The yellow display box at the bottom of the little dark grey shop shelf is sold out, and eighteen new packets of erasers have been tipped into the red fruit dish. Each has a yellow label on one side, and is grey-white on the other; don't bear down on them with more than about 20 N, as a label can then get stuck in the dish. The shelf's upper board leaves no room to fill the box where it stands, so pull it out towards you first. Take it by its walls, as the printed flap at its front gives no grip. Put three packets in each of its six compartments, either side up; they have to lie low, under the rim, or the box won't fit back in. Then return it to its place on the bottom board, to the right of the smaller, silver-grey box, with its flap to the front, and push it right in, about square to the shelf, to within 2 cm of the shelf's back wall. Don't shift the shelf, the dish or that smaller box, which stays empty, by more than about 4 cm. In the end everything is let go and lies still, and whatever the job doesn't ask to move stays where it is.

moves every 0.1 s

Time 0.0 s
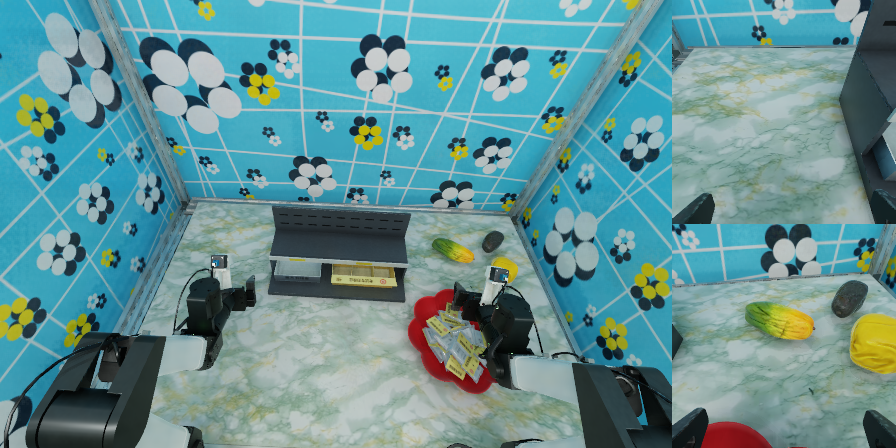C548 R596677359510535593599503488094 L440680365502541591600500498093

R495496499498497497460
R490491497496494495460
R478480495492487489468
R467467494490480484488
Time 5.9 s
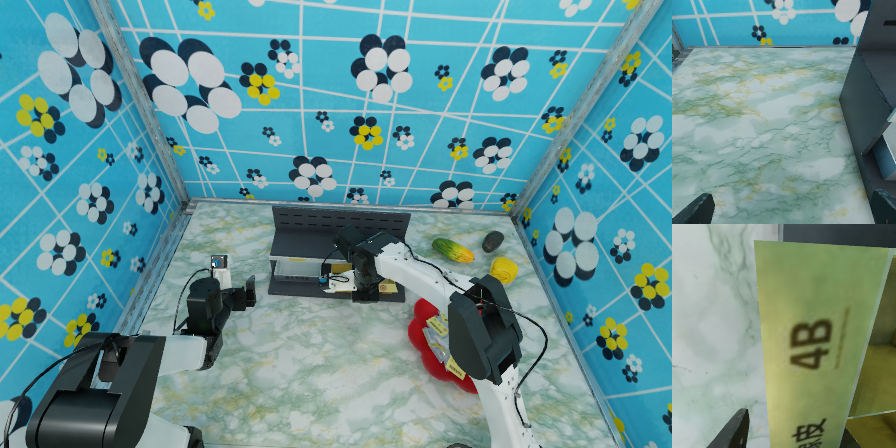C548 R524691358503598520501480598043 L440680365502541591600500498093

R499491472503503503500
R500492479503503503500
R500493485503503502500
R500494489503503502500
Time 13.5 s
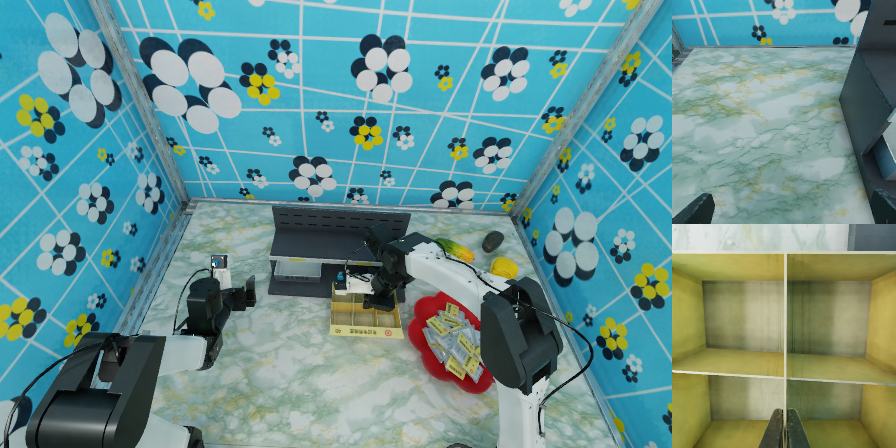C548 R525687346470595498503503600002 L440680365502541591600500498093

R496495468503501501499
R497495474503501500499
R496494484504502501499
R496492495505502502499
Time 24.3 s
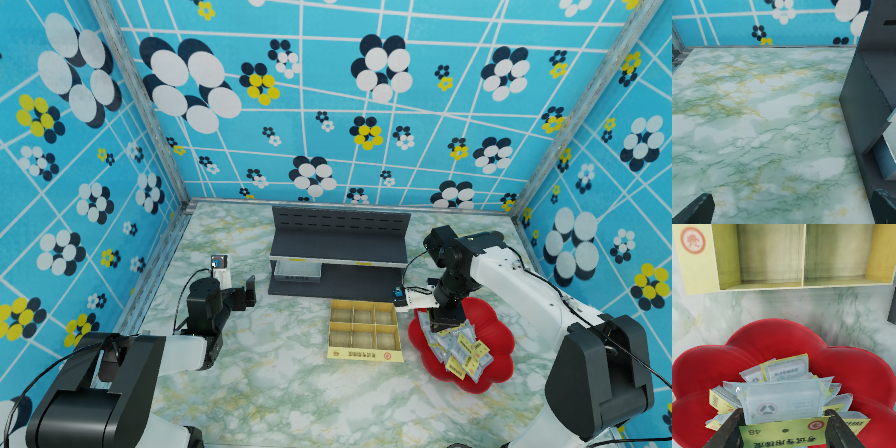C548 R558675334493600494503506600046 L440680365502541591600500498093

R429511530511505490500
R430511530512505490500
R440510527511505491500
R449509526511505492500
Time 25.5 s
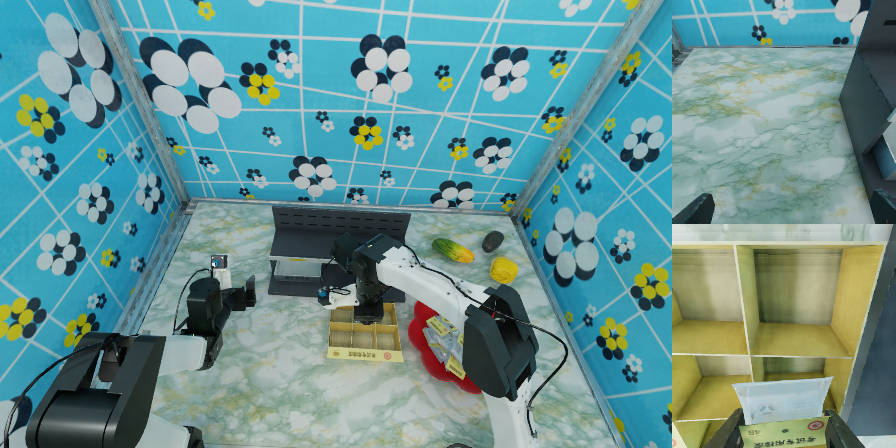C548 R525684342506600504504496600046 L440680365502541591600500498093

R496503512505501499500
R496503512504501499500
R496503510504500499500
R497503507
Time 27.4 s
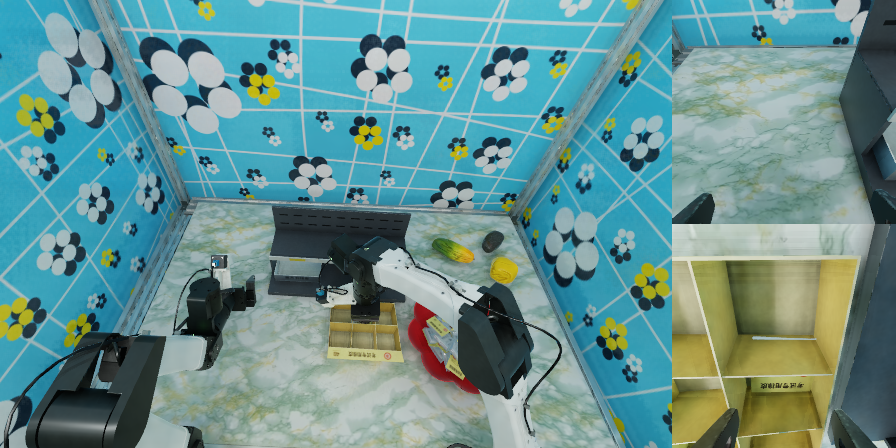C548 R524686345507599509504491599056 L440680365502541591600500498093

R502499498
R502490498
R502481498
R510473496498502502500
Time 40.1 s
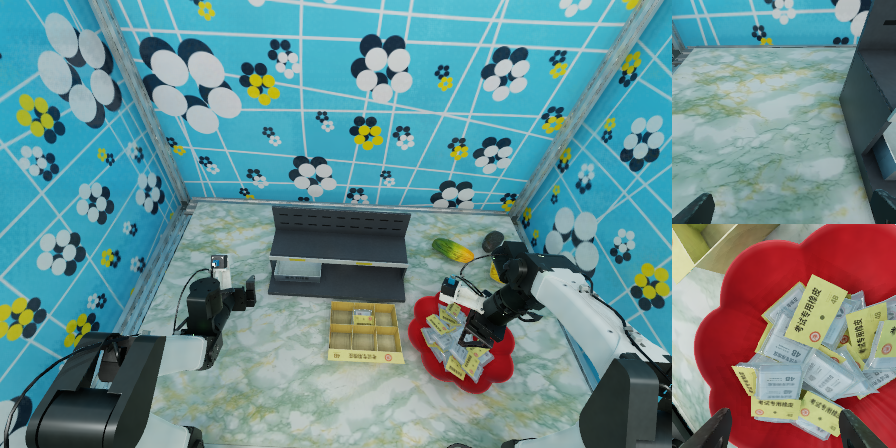C548 R580674325468595497555521581064 L440680365502541591600500498093

R524499481495507515500
R509501486496504512500
R499503490498501510500
R493501494498500508500
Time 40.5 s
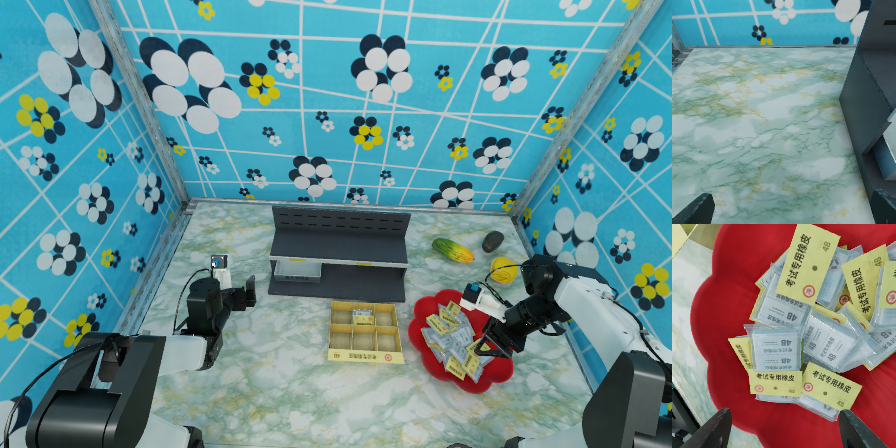C548 R587676320461592496558528577065 L440680365502541591600500498093

R492499496499500507500
R493496500500500506500
R494496500500501506500
R494496500500501505500
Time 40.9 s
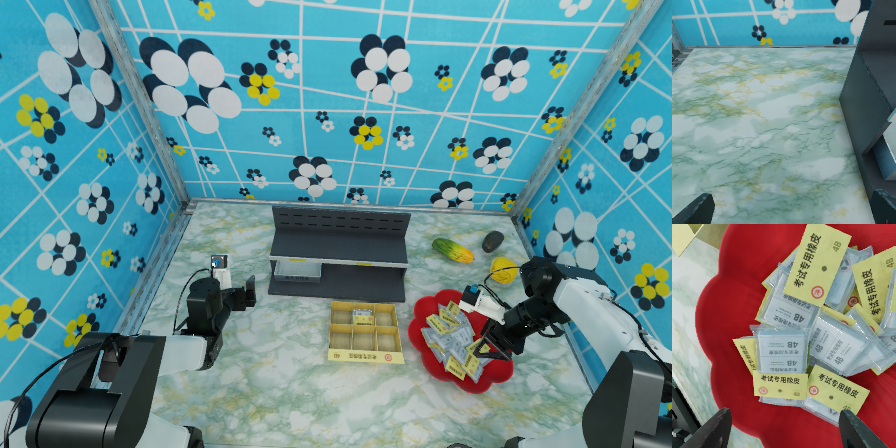C548 R586676320460591496557528577065 L440680365502541591600500498093

R494497500499501505500
R495497500499501504500
R497498499499501503500
R498498499
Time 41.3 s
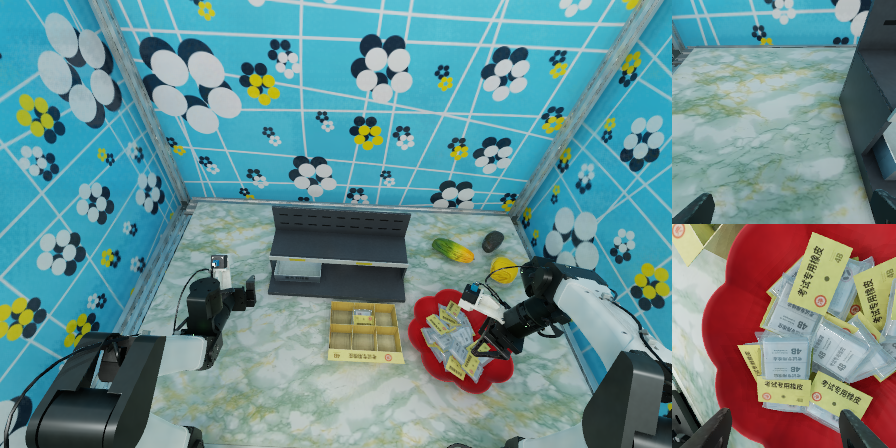C548 R585676320457590497556530577065 L440680365502541591600500498093

hold
hold
hold
hold
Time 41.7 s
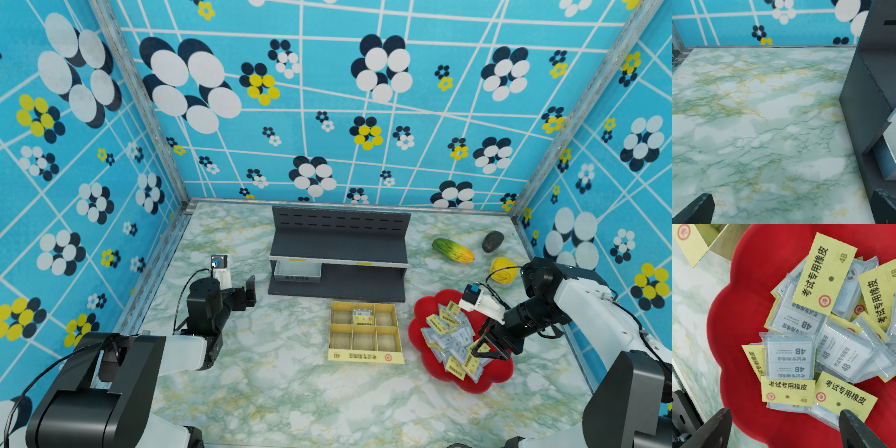C548 R584675320456590496556531577065 L440680365502541591600500498093

hold
hold
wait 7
R497508501501500500500
R493515501502501500500
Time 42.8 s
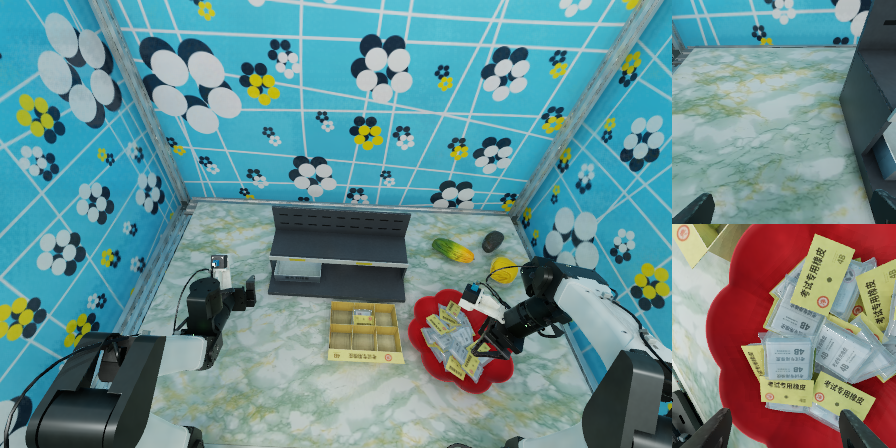C548 R584676320456590496556531577065 L440680365502541591600500498093

R490523502503501501500
R487528500503501501500
R486526503503501501500
R487523505504501501500
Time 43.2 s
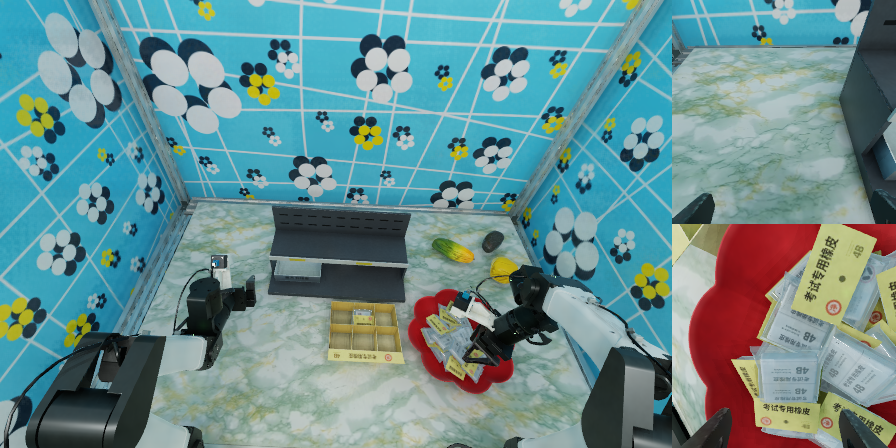C548 R581683319456590497556531577065 L440680365502541591600500498093

R488520505504501501500
R490520503502502501500
R492514502
R495510501
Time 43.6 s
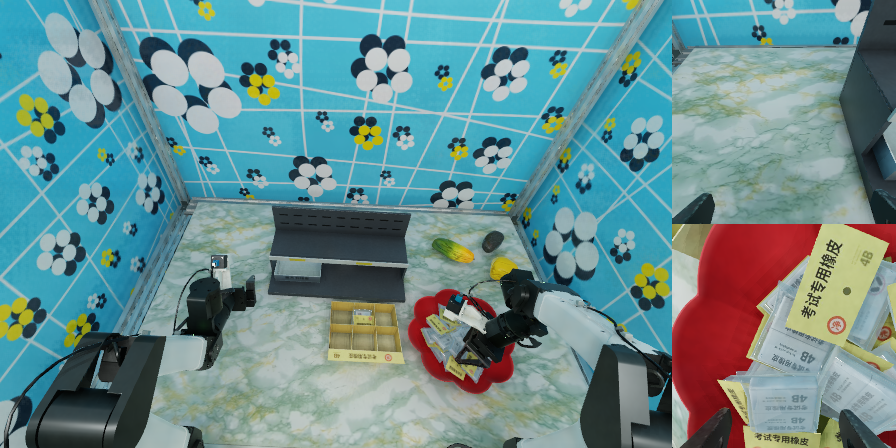C548 R579687320456590498557529577065 L440680365502541591600500498093

R496506500
R496505497
R496505496500500502495
R496504496500500502495
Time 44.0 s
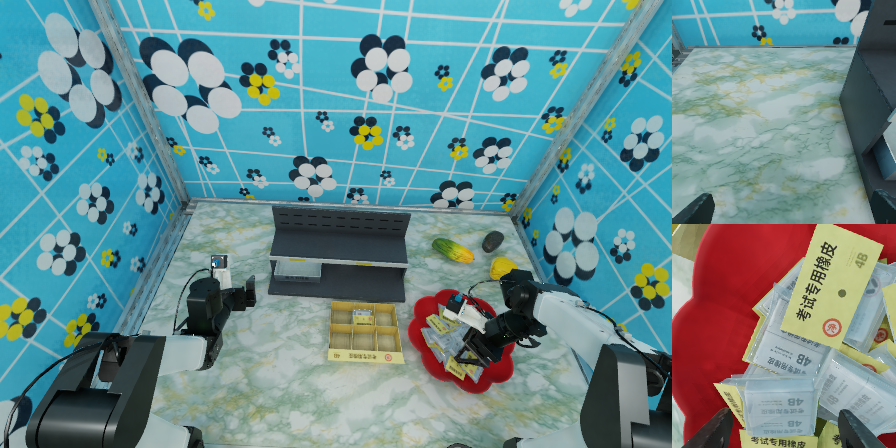C548 R579687321456590499557529577062 L440680365502541591600500498093

R496504497501500501494
R497504497501500501494
R497503498501500501494
R498500500501500501494
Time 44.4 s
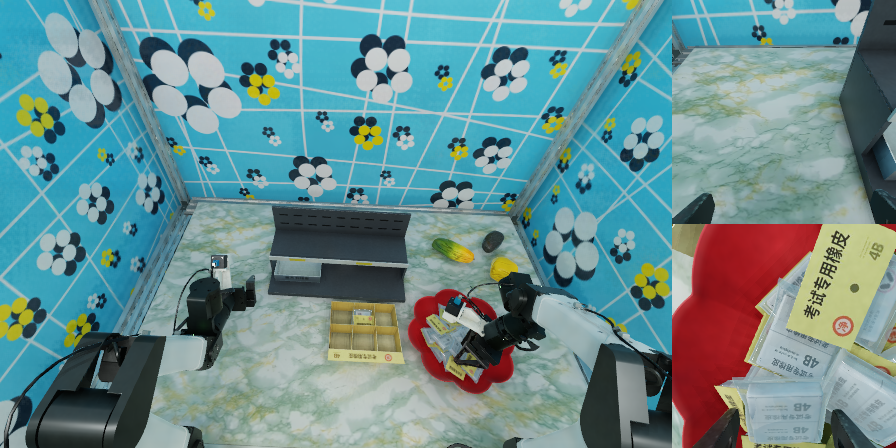C548 R579689320455589498557530576054 L440680365502541591600500498093

R498499501502500500494
R499498500501500500494
R500498500501500500494
R501499500500500500494
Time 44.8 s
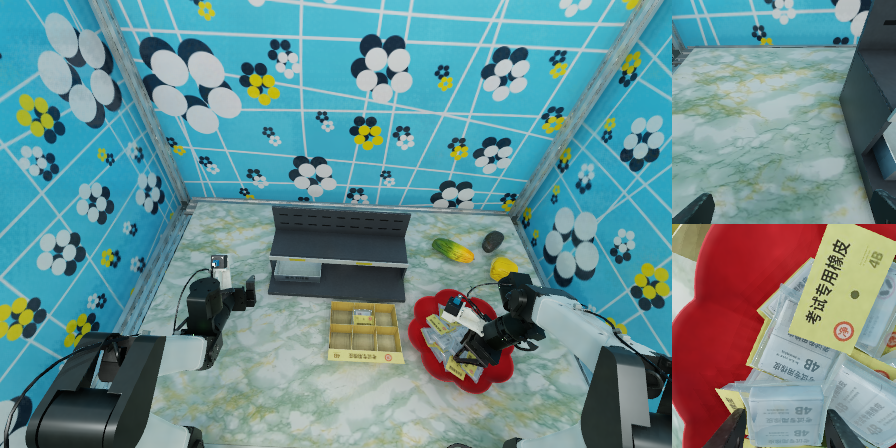C548 R578688320455589500557529577046 L440680365502541591600500498093

R501500500500500500494
R501500500500500500494
R501500500500500500494
R501500500500500500494
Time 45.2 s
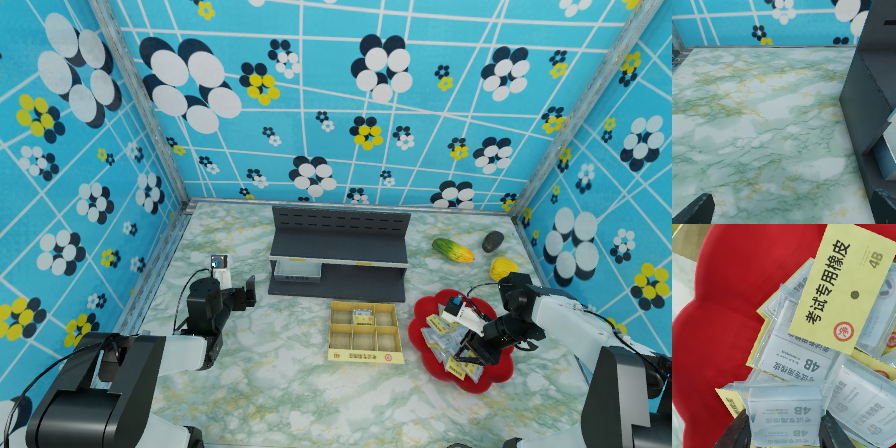C548 R578688320455589500557529577038 L440680365502541591600500498093

R501500500500500500494
R500500500500500500494
R500500500500500500495
R500500500500500500507
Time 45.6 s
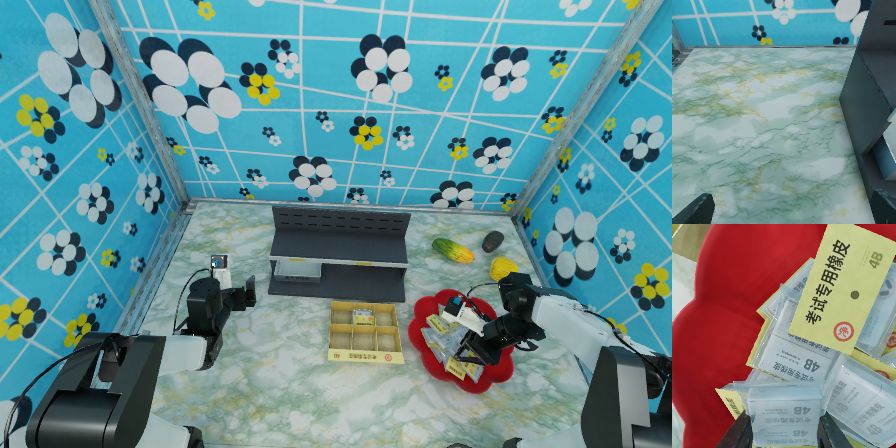C548 R578688320455589500557529577037 L440680365502541591600500498093

hold
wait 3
R503491500500499499500
R505482501
R501471503501494495500
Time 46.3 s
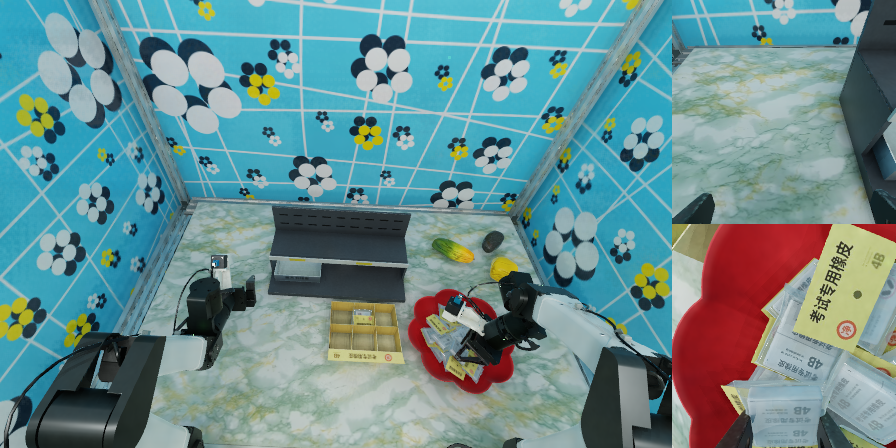C548 R578686320455589499557529577037 L440680365502541591600500498093

R497463506503489492500
R482469511504484486500
R469479513503479482500
R454492520503476478500
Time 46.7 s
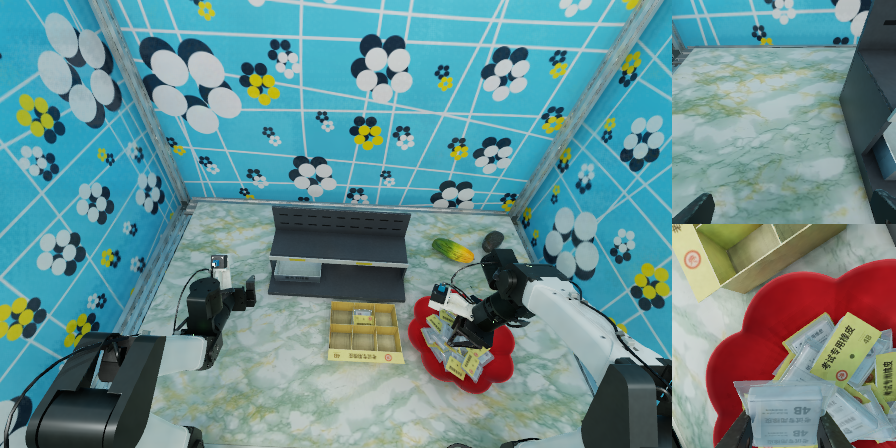C548 R569676325464593497542519589037 L440680365502541591600500498093

R448502529504476474500
R447509535506478473500
R449509537508479472500
R461508534508483475500
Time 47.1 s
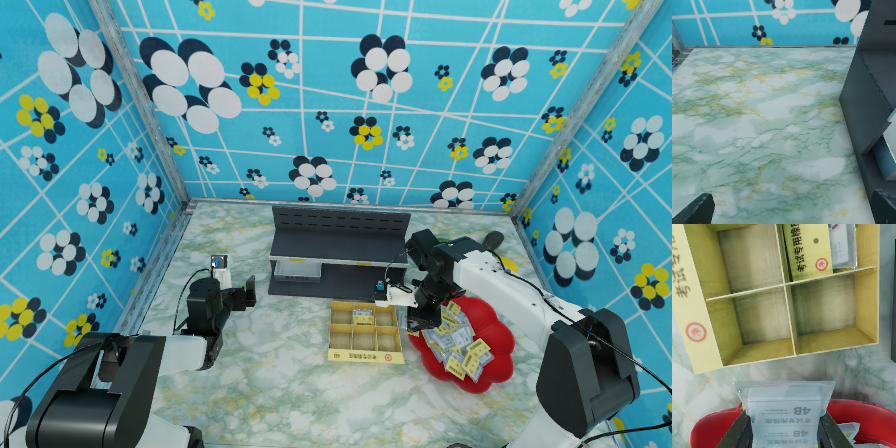C548 R547678334486599494516508598037 L440680365502541591600500498093

R468507531508486478500
R481510523506490482500
R488511518505493484500
R494514513504496488500
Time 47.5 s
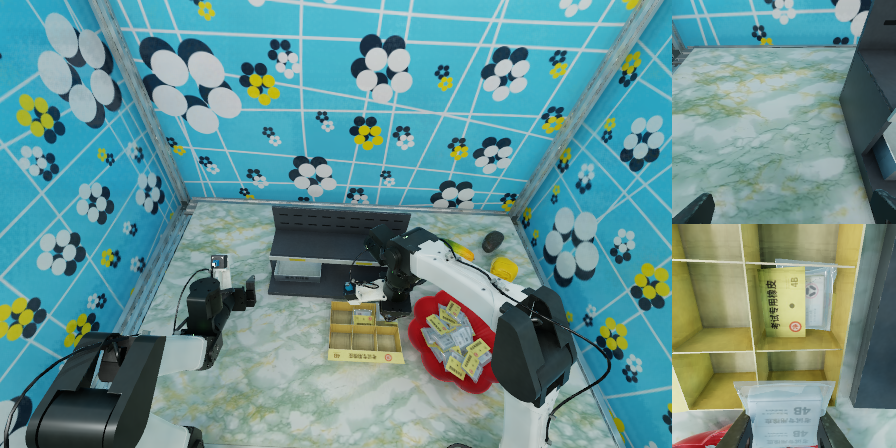C548 R537681341499600498504502600037 L440680365502541591600500498093

R497515511503498491500
R500511509503499493500
R501506510504500495500
R500502510504500496500
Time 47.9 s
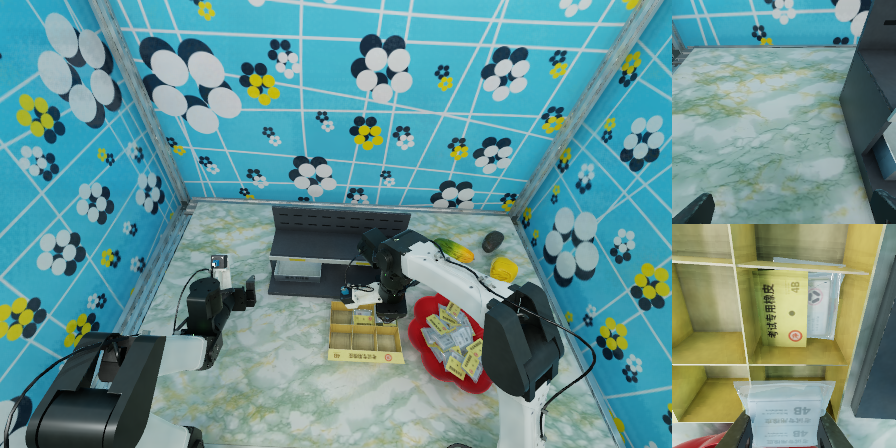C548 R537684341504600497503503600037 L440680365502541591600500498093

R500501509504500496500
R499501509504500496500
R500502508504500496500
R500502506503500497500
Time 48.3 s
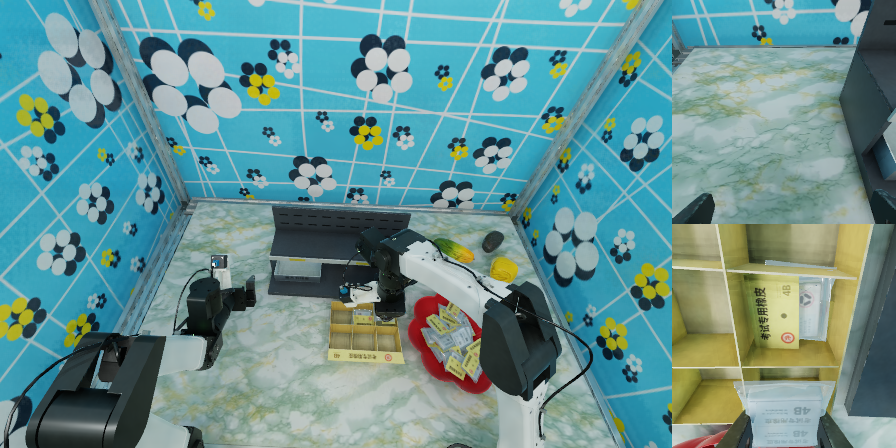C548 R537684342505600499503501600037 L440680365502541591600500498093

R501502504
R500501504
R500500503
hold
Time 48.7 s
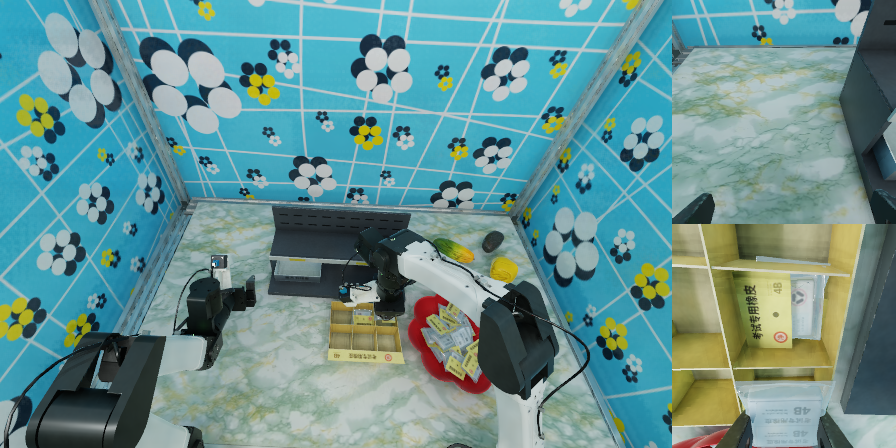C548 R537684343507600500503500600037 L440680365502541591600500498093

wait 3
R501504499
R502507500
R502512499
R503516497
